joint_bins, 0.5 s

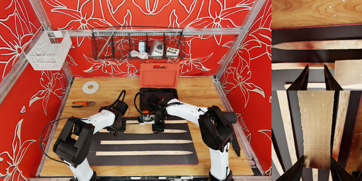R joints 40 116 84 -54 -7 -49, 294 -40 43, -1 14 -99, 100 -4 -1, 58. L joints -26 98 55 -37 -5 -24, 293 180 24, 19 1 -98, -1 -100 -1, 37. Camera -124 69 875, 65 0 -76, -1 -100 -1

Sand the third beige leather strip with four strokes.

124 127 115 140 128 124 110 128 130 126 132 128 128 98
